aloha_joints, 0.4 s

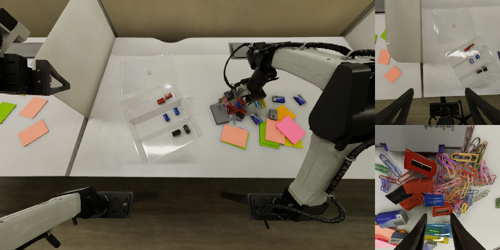R joints 9 126 99 -62 1 -98, 420 -249 26, 2 -1 -100, 96 28 1, 42. L joints 12 77 97 -84 7 12, 275 348 296, 46 -2 -89, -3 -100 1, 94. Camera 57 5 554, 41 1 -91, 1 -100 -1
[0.206, 1.344, 1.695, -1.460, 0.118, 0.205, 1.00, 0.150, 2.204, 1.727, -1.080, 0.013, -1.706, 0.45]

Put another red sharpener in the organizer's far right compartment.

[0.206, 1.344, 1.695, -1.460, 0.118, 0.205, 1.00, 0.153, 2.266, 1.747, -1.084, 0.014, -1.712, 0.45]
